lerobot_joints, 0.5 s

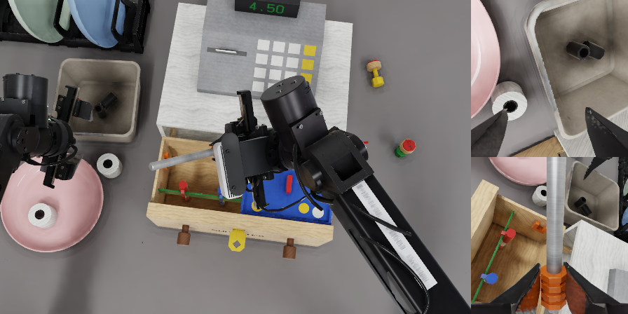R joints 33 107 107 -52 -30 -69, 363 32 230, 15 67 -72, 90 21 39, 20. L joints 1 100 82 -50 10 -75, 406 284 113, 33 -15 -93, 91 -22 35, 64. Camera 160 5 907, 28 0 -96, 6 -100 2
{"right_j1.pos": 33.2, "right_j2.pos": 106.7, "right_j3.pos": 106.9, "right_j4.pos": -52.4, "right_j5.pos": -29.9, "right_j6.pos": -68.9, "right_grip.pos": 23, "left_j1.pos": 0.7, "left_j2.pos": 100.0, "left_j3.pos": 82.2, "left_j4.pos": -50.5, "left_j5.pos": 10.0, "left_j6.pos": -75.4, "left_grip.pos": 74}

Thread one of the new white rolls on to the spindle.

{"right_j1.pos": 33.2, "right_j2.pos": 106.7, "right_j3.pos": 106.9, "right_j4.pos": -52.4, "right_j5.pos": -29.9, "right_j6.pos": -68.9, "right_grip.pos": 0, "left_j1.pos": 2.8, "left_j2.pos": 95.2, "left_j3.pos": 73.2, "left_j4.pos": -46.4, "left_j5.pos": 14.5, "left_j6.pos": -97.3, "left_grip.pos": 80}
